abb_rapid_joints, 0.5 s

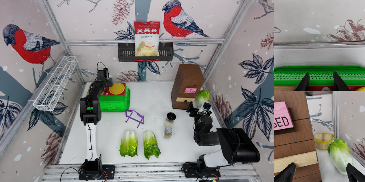R joints -1 85 11 73 14 7, 361 -352 161, 97 -26 -1, -26 -96 -14, 93. L joints 1 137 118 -20 2 1, 651 308 114, 76 -2 -65, -3 -100 0, 40. Camera -130 67 884, 66 0 -75, -2 -100 -1
T_ROB_R: MoveAbsJ [-1.4,84.7,11.4,73.2,13.7,7.5], vmax, fine, tool0;
T_ROB_R: g_MoveTo 92.6;
T_ROB_L: MoveAbsJ [0.9,136.9,117.7,-20.5,2.4,1.2], vmax, fine, tool0;
T_ROB_L: g_MoveTo 40.3;

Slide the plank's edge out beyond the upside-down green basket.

T_ROB_L: MoveAbsJ [0.9,124.7,97.4,-15.3,1.9,1.1], vmax, fine, tool0;
T_ROB_L: g_MoveTo 39.6;
